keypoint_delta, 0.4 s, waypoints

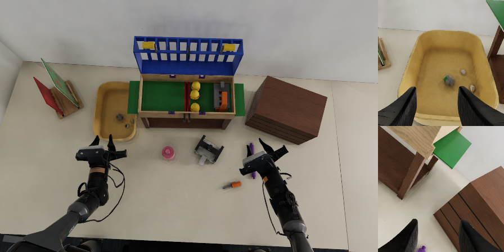R 257 839 176, -17 49 85, 80 -44 41, 40. L -268 869 202, -7 42 90, 100 1 8, 39. Camera 1002, 3 96 28, 100 -3 0

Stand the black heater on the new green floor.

R469543515402484424391517470 L612520434565499480558500514
